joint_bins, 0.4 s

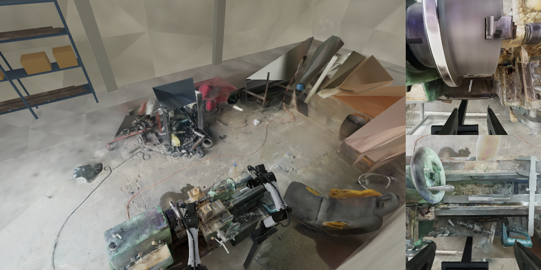R joints -13 77 99 -85 -6 -11, 273 -356 449, 47 1 -88, -1 -100 -1, 92. L joints -26 81 101 -87 -11 -21, 267 217 446, 45 -1 -89, -4 -100 -2, 31. Camera -287 427 1765, 63 -38 -68, -51 -86 0

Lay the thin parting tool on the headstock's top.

128 128 128 128 128 128 255 81 146 153 121 101 86 85
